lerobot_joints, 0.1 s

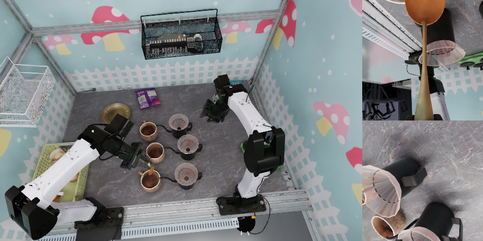R joints 8 99 89 -64 -22 35, 361 -189 180, 18 41 -89, -36 -82 -45, 39. L joints -36 75 68 -68 41 -104, 141 68 220, -23 -65 -73, 90 -43 10, 16. Camera -137 -48 933, 55 -3 -84, -8 -100 -2
{"right_j1.pos": 8.1, "right_j2.pos": 99.0, "right_j3.pos": 88.7, "right_j4.pos": -64.2, "right_j5.pos": -22.2, "right_j6.pos": 34.9, "right_grip.pos": 42, "left_j1.pos": -36.4, "left_j2.pos": 74.6, "left_j3.pos": 68.2, "left_j4.pos": -68.3, "left_j5.pos": 40.7, "left_j6.pos": -104.2, "left_grip.pos": 18}

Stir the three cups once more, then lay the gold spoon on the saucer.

{"right_j1.pos": 8.1, "right_j2.pos": 99.0, "right_j3.pos": 88.7, "right_j4.pos": -64.2, "right_j5.pos": -22.2, "right_j6.pos": 34.9, "right_grip.pos": 42, "left_j1.pos": -31.9, "left_j2.pos": 82.8, "left_j3.pos": 77.9, "left_j4.pos": -74.4, "left_j5.pos": 41.6, "left_j6.pos": -99.2, "left_grip.pos": 0}
